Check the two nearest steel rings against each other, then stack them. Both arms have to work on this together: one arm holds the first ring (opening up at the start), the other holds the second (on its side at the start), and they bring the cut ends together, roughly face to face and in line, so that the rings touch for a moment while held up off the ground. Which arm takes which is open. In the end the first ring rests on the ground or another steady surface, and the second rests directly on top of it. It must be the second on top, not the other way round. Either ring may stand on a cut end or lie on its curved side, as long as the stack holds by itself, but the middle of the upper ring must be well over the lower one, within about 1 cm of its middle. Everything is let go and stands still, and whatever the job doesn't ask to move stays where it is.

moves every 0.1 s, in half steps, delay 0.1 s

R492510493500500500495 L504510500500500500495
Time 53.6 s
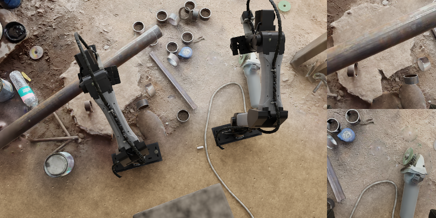C573 R578772399489590541597501525093 L444769364489589544597500524093

R484520486498502501495 L510520497499500498495
R469538471497504499500 L520538494
R458544463499506498500 L525544492501496497500
R468528474504508498500 L520530494
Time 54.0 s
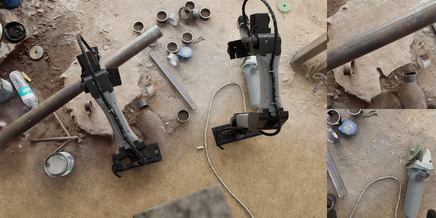C573 R574778395488592536597502526089 L446775363491591542597499522090

R470528477504512500500 L517528498504494500500
R469532480504516500500 L516534501504494500500
R473532482503512501500 L514532497503494501500
R471532479503514501500 L516534496503494501500
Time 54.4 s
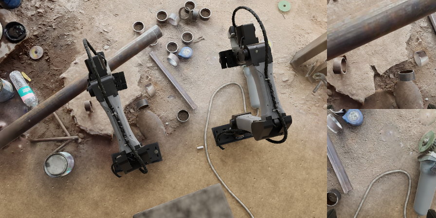C573 R568785388489594534597502525089 L451782362493591541597497523090

R467534479503516501500 L516534496503492501500
R470528482503514501500 L513528495503494501500
R468532478502516499500 L515532494502492499500
R468536476502520499500 L516536496502492499500
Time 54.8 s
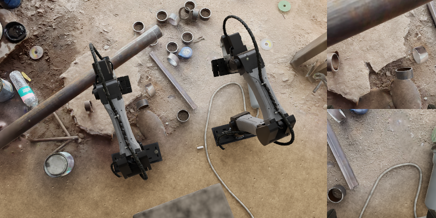C573 R562791382491595531597502523089 L454788361494592540597496524090

R473530478502516499500 L516530496502492499500
R472534476501518502500 L516534496502492499500
R468536476503520501500 L516536496502492499500
R472530481503516501500 L513530495502492499500
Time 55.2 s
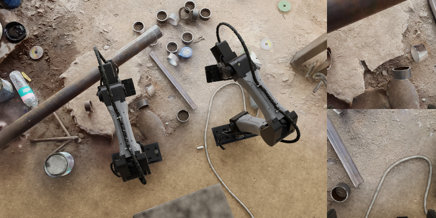C573 R557798377493596528598501519089 L458795360495592538597495525090

R468534476501518502500 L515534494502492499500
R466538477501522502500 L516536496502490499500
R472534481502518499500 L513532495502492499500
R468540476500518500500 L515534494501492497500
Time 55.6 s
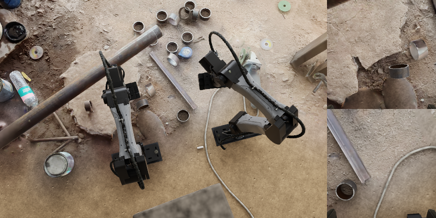C573 R551804370495597525599501516089 L461802358496593537596493526090

R463544476500520500500 L516538496502492499500
R469538480499516498500 L514532497502492499500
R467542479497518499500 L516536496501492497500
R463544476498520501500 L515538499501490497500
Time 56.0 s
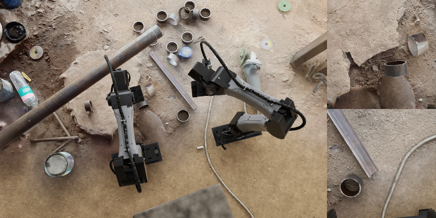C573 R545811365497598522599501511089 L465809357498594535596492527090

R470538477500516500500 L513534495502492499500
R467544474497516499500 L516538496500492500500
R462548475497520499500 L517540498502490499500
R468542478497516499500 L512532498502492499500
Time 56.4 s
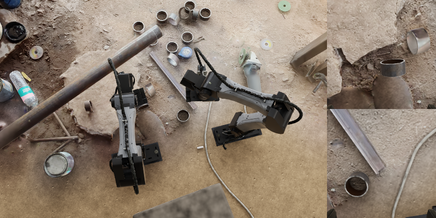C573 R540817360499598518600500506089 L468816356499594534595490529090

R467548474496516500500 L512538498501490497500
R462548470495518503500 L514542502501490497500
R467542472496514500500 L513536500502492499500
R466550468493514499500 L515542499499492498500
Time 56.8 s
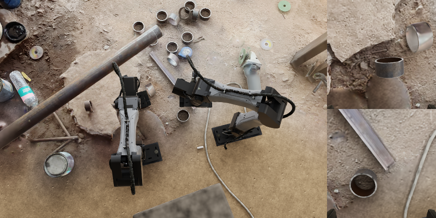C573 R534824355501599516600499501089 L472823355501595532594489531090

R466552468492516502500 L513544503499490498500
R471548470494514501500 L510542502499492498500
R476546474494512501500 L508542503499492498500
R478540480494512501500 L505536506502492499500
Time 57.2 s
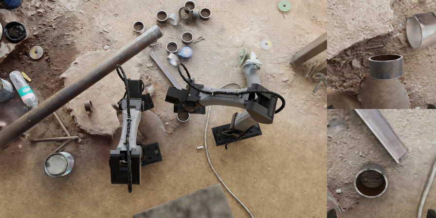C573 R529832350502599512600498496089 L475830355502595531594487533090

R481540481494510501500 L507534505500494500500
R486538482495508498500 L505530504500494500500
R489532483495506498500 L503524505500494500500
R495522489497506499500 L500516504
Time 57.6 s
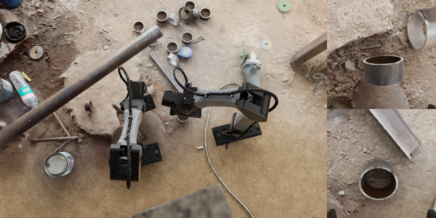C573 R526837348502600509600498492089 L476835355503595530593486534090

R498520492 L499516503
R503520492 L498516501
R503524492 L498520501
R505526493 L499522498
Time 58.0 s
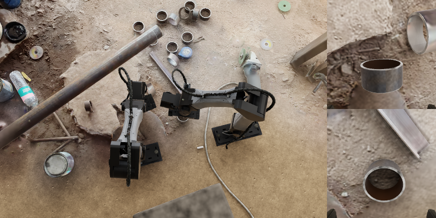C573 R524839347501600509600500491089 L477837356503595531592485535090

R505526493 L498522501
R506518495 L497516499
R506512495 L496508500
R506508495 L496504497
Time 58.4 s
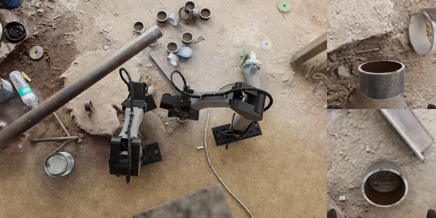C573 R524842347501600508600500490089 L477839356503595531592485535090

R509508495 L495504496
R509508495 L495504494
R509508495 L495504494
R507504496 L495504494
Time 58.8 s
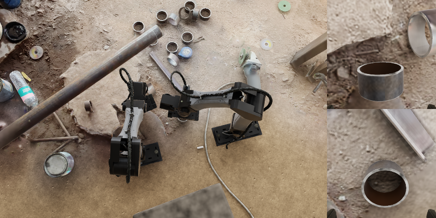C573 R524842347502600508600499490089 L477839357503595531592485535090

R506502499 L497504495
L497504495
L498502496
hold
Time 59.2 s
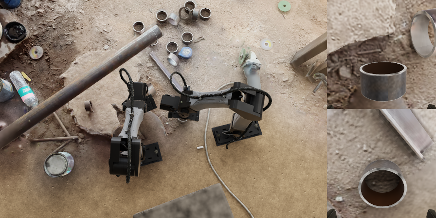C573 R525843346502600508599498490089 L477840356502595531592486536090

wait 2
R500504504 L503504501499498498500
R501508506500502500500 L505508506497496499500
R502524508 L506524512
R501536506 L506532520
R499536507498502501500 L503524523505496497500
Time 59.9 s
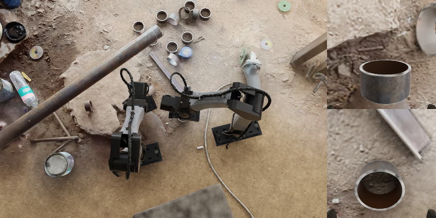C573 R526845346504600508599497490089 L477843356501596527592488538090

R493530508 L501522524508498498500
R487524509 L502516526510498497500
R487524505 L503518523508500498500
R490524503 L504516521508500498500
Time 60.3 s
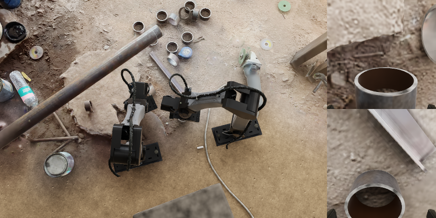C573 R527850347505600507599496488089 L477847357501596527591488539090

R491520505 L504512521508500498500
R491518505 L504512521506500499500
R491518505 L503512519
R493516504 L502510517
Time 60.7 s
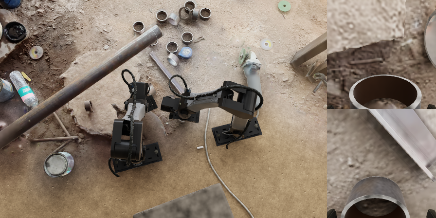C573 R526853347505600507599496488089 L477850359501596527591488539090

R492512502 L501504515506500499500
R492506502 L502500512506500499500
R492502502 L500500509
R494502501 L501500506
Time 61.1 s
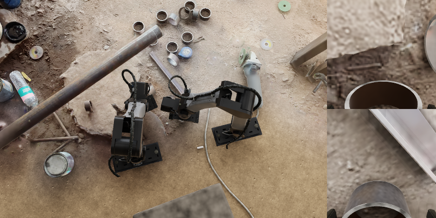C573 R526854347504600508599497488089 L478851360501596528591487539090

R496502502 L501500506
R496502502 L501498506
R496502502 L500498504
hold
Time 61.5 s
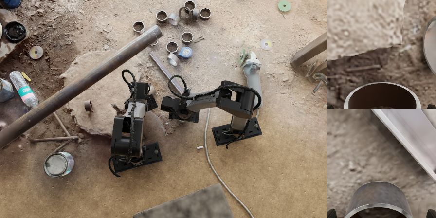C573 R526855348503600507599498488089 L478851360502596529591487538090

hold
hold
hold
R500500500500500500460 L501500502500500500460
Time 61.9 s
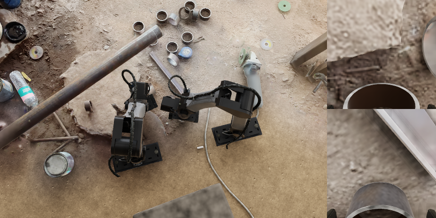C573 R526855348503600507599498489089 L478851360502595530591487538090

R500500500500500500460 L500500500500500500460
R500500500500500500460 L500500500500500500460
R502500499502500499460 L500500500500500500460
R500498500502500499460 L500500500500500500460
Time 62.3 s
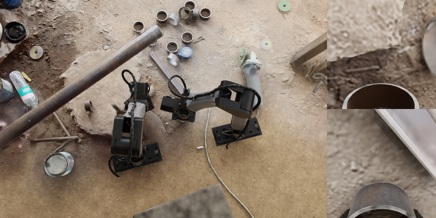C573 R525855348503600507599498489058 L478851360502595530591486538058

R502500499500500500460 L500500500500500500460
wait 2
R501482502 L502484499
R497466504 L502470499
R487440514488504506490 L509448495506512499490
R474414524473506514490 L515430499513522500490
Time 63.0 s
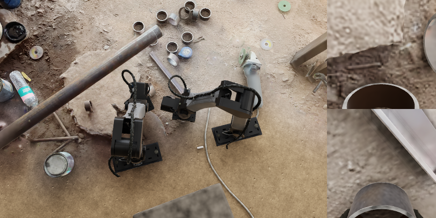C573 R526854348504600506599496489058 L478850359502596529591487538058

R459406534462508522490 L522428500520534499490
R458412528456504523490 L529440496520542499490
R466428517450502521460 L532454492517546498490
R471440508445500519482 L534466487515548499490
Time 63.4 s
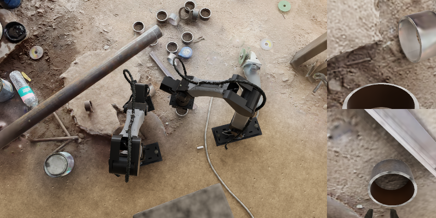C573 R520842356494599491598505480013 L479841359505592539596484525058

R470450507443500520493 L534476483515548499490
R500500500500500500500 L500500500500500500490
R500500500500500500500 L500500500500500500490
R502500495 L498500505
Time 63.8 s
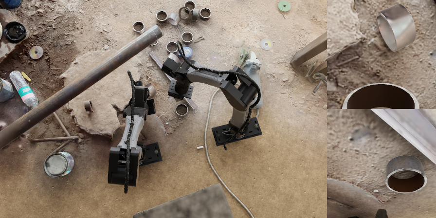C573 R518838359489596475597505476000 L482839357511591541598484511058

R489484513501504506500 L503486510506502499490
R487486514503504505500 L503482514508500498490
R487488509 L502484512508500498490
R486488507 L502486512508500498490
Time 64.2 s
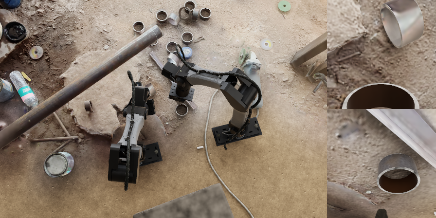C573 R519839359490596475597504477000 L482840356510591539598484512058

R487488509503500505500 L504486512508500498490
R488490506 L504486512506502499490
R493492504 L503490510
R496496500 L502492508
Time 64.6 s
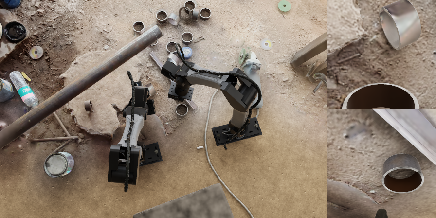C573 R518838359489596476597506477000 L482839357510591541598484512058

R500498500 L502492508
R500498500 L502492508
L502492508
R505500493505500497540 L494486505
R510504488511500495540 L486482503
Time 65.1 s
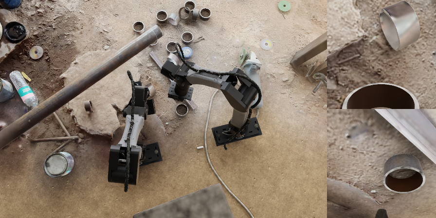C573 R518838360488597476597506477007 L482838357510591541598484511058

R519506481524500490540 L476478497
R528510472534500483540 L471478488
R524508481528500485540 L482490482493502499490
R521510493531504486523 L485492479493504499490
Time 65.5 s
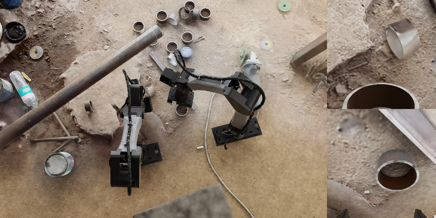C573 R519838355493599485598503480073 L478834359509589546598484512058

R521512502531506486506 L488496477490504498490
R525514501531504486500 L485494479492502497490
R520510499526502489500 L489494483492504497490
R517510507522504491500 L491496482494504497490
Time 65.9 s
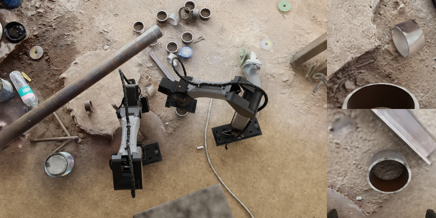C573 R521839353499600496598500480087 L475832358509589545598484512058

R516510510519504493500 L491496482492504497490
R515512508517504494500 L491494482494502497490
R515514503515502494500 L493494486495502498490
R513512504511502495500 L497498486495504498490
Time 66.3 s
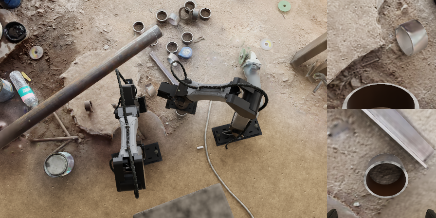C573 R522840353502600503598499479087 L473830357509589544598484512058

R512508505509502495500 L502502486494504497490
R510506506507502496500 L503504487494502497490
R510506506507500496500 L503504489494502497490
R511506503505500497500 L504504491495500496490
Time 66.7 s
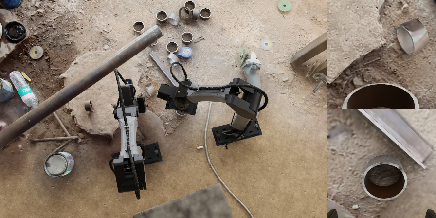C573 R522840353503600505598499478087 L472830357509589544598485511058

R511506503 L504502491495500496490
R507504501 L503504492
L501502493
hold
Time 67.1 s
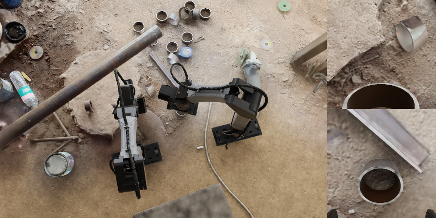C573 R524841353504600507598497478087 L472830356510590543598483511058

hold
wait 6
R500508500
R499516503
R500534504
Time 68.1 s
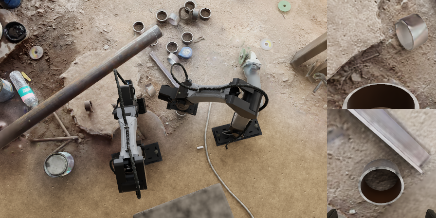C573 R524841354504600507598498479087 L473830355511590542598483511058

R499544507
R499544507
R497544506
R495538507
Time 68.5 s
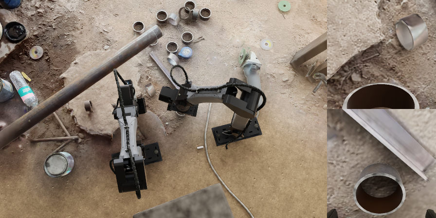C573 R524846353503600508598498479087 L473830355511590542598483511058

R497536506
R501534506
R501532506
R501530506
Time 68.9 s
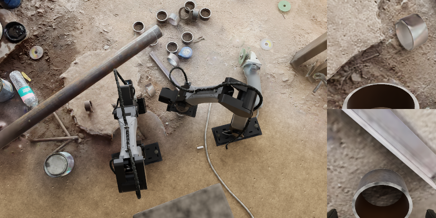C573 R523850354502600508598499478087 L473830355511590542598483511058

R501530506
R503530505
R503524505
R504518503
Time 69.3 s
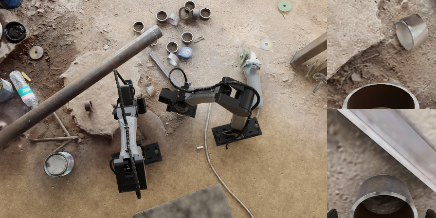C573 R523852354502600508598500478087 L473830355511590542598483511058

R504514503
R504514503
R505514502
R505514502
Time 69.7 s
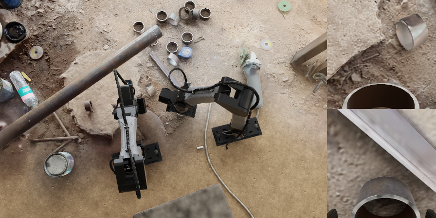C573 R523853354502600508598500478087 L473830355511590542598483511058

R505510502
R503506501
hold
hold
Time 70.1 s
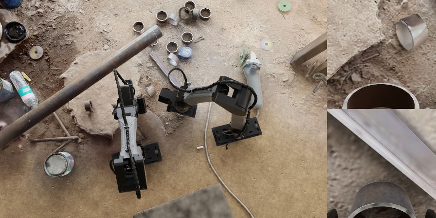C573 R524854355504600507598498479087 L473830355511590542598483511058

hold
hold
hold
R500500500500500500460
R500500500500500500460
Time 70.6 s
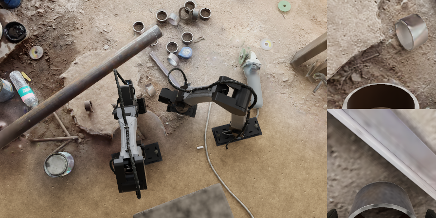C573 R524855355504600507598498479078 L473830355511590542598483511058

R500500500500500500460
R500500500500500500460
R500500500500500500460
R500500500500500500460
